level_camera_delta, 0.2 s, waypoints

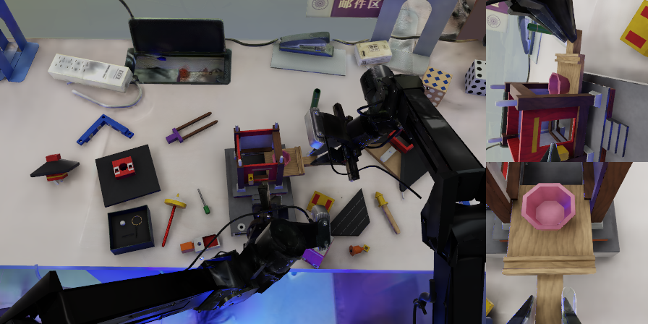R 135 794 447, -67 74 -7, -9 2 100, 17. L 50 733 328, 23 46 86, 12 86 -49, 0. Camera 862, -1 88 48, 100 1 0

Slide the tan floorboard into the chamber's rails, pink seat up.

R482501498500500500485 L500500500500500500500
